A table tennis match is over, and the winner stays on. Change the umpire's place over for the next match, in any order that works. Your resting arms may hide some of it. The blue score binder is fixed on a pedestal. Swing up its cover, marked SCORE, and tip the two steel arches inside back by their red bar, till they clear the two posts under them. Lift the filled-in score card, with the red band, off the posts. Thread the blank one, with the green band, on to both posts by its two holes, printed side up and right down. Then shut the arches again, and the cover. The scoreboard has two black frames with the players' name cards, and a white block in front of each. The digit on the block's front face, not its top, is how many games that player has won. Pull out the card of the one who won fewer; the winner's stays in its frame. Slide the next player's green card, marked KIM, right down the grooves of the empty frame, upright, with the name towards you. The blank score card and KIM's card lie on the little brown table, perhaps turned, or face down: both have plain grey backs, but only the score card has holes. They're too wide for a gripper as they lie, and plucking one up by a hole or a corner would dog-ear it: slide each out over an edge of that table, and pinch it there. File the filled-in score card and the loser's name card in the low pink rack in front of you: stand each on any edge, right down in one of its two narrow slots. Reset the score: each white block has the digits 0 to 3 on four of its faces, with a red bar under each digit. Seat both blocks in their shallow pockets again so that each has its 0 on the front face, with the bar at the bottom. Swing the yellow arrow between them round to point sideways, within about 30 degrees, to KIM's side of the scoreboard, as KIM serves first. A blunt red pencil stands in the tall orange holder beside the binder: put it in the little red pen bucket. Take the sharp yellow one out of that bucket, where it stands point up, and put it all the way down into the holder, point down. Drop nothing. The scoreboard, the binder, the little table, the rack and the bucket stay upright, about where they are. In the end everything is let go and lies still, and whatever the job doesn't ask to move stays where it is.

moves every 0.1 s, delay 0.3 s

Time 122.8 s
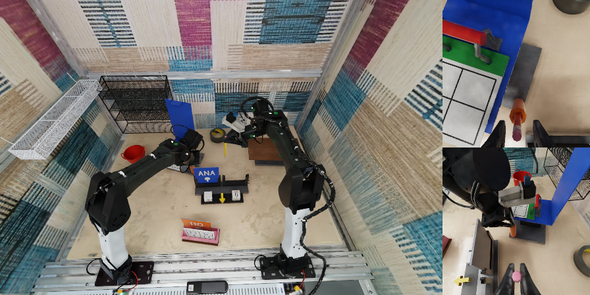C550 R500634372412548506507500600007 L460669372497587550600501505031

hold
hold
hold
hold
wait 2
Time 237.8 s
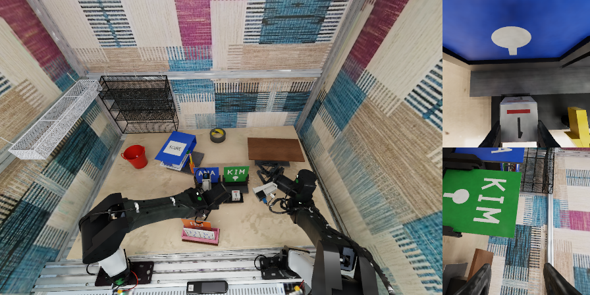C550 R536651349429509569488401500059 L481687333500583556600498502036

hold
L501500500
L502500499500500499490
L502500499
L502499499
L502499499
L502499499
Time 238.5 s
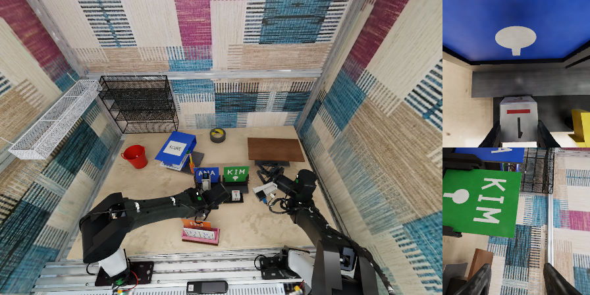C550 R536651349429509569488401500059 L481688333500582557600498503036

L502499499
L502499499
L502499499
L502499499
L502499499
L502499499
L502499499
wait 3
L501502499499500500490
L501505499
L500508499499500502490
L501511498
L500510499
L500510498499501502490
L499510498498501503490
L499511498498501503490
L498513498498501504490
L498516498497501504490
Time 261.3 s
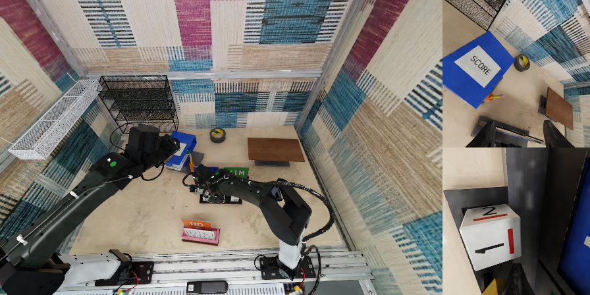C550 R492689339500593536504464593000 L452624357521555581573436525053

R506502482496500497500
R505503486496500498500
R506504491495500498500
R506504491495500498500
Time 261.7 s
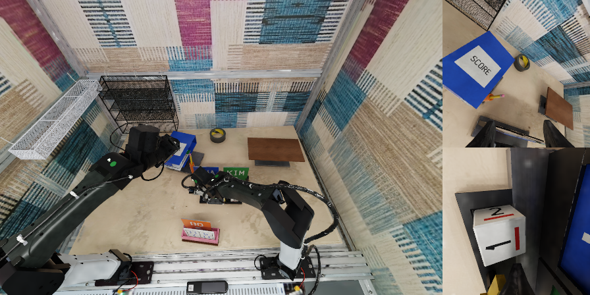C550 R492689338500593538504462592000 L452624357521555581573436525053

R506504491495500498500
R505504490495499498500
R506504491495499498500
R505504491495499498500
R505504490495499498500
R505504490495499498500
R505504490495499498500
R505504490495499498500
R505504490495499498500
R505504490495499498500
R506503491495499498500
R506503492496500498500
R504502495498500498500
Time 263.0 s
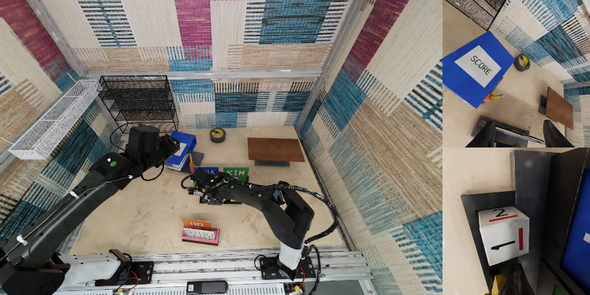C550 R492689337500593537504463593000 L452624357521555581573436525053

R503502495
R504502496
R504502496
R505501496
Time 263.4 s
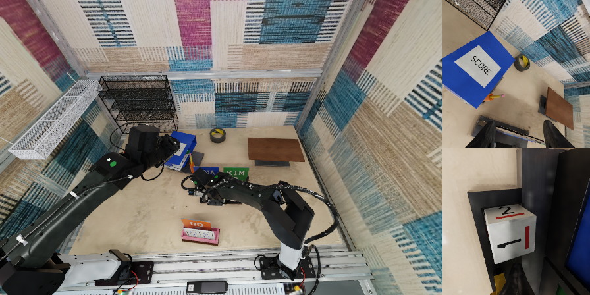C550 R492689336500593536504464593000 L452624357521555581573436525053

R505502496
R505502496
R505502496
R505502496
R504501496
R504501496
R504501497
R505499499497499498500
R505496502496499498500
R504481502496499498500
R503467503498499500500
R513460496500505502514
R526457487501512504509
R544455485503518507518
R555458487504521509510
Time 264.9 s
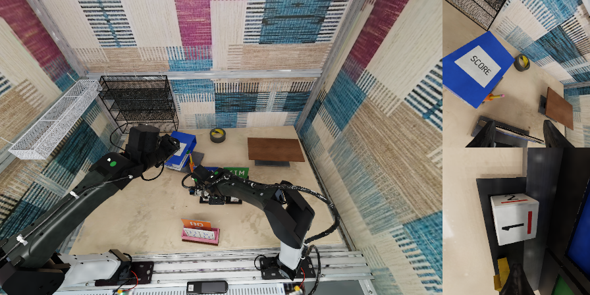C550 R494684335502595530503470595002 L452624357521555581573436525053

R562463498506522511521
R562465508508522512514
R558464516512519515521
R555462519516517517514
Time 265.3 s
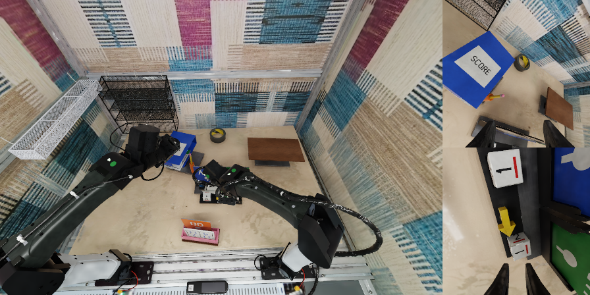C550 R511670329501595531523470593026 L452624357521555581573436525053

R550464521521514517510
R545466525524511516500
R532475524522507512500
R522480524519505508500
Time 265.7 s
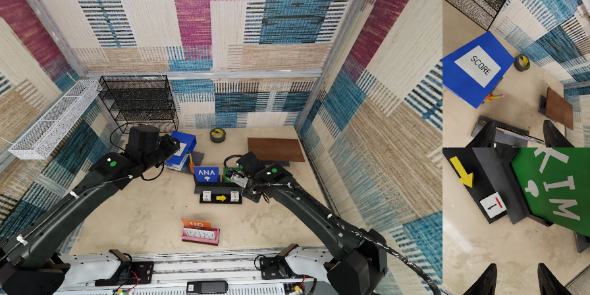C550 R530661331497592539547467582047 L452624357521555581573436525053

R507485521514501504500
R499487519511499503500
R497486518509499501500
R499487516508500501500
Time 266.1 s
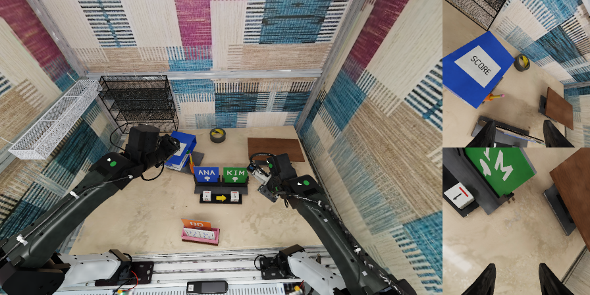C550 R543657333493585553560461570049 L452624357521555581573436525053

R500488516508501500500
R500487516508501501500
R499487516508501501500
R499487516508500500500
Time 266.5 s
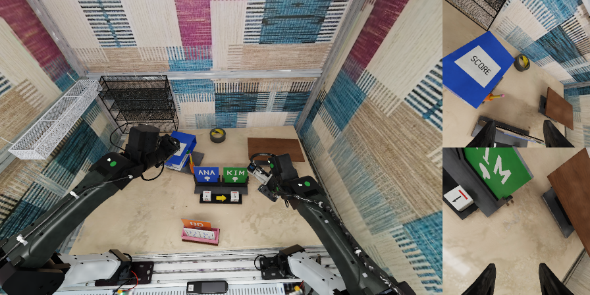C550 R543656333492584554560461570049 L452624357521555581573436525053

R499488516508500500500
R499487516508500500500
R499487516508501501500
R499488516508501501500
R499487516508501501500
R499487516508500500500
R499488516508500500500
R499487516508500500500
R499488516508501501500
R499488516508501501500
R499488516508501501500
R499487516508500500500
R499487516508500500500
R499488515507501500500
R499489514507501500500
R500489514507501500500
R500488513507501500500
R500489513507501500500
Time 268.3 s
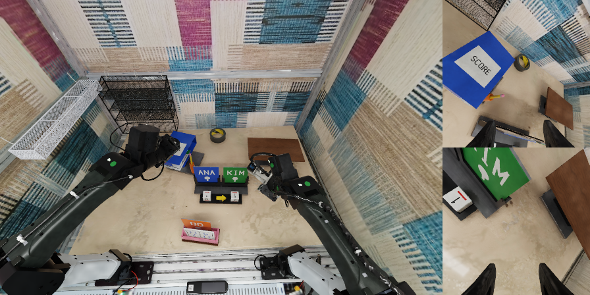C550 R543656334492583554560460570049 L452624357521555581573436525053

R500489513507501500500
R500489513507501500500
R500489513507501500500
R500489513507501500500
R500490511506500500500
R500492508504500500500
R500494505
R500495504
R500496504
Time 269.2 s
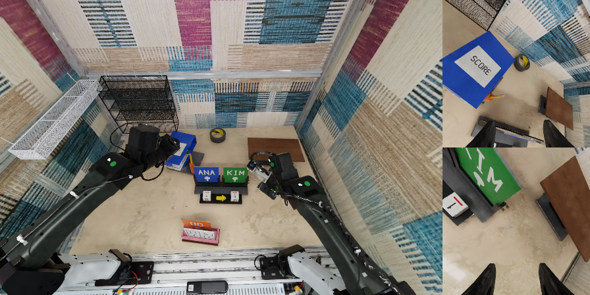C550 R543655336491581558560458568049 L452624357521555581573436525053

R500496503
R500496503
R501496503
R501496503
R501496503
R500496502
R500496502
R500496502
R500497502
R500497502
R500497502
R500497502
R500497502
R500498501
R500498501
R500498501
R500498501
R500498501
R500498501
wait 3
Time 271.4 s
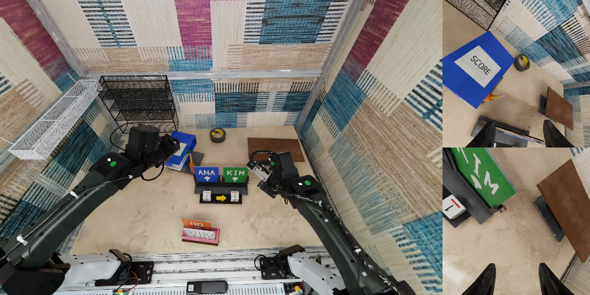C550 R543654337491581559560457568049 L452624357521555581573436525053

hold
hold
hold
hold
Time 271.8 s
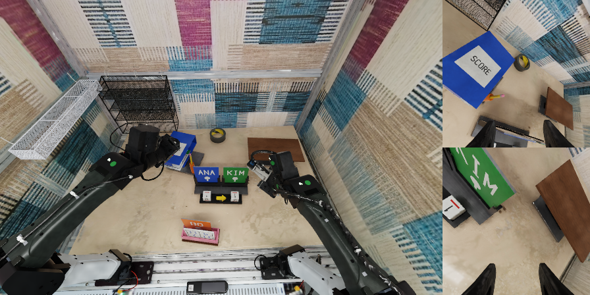C550 R543653337491580559560457567049 L452624357521555581573436525053

done
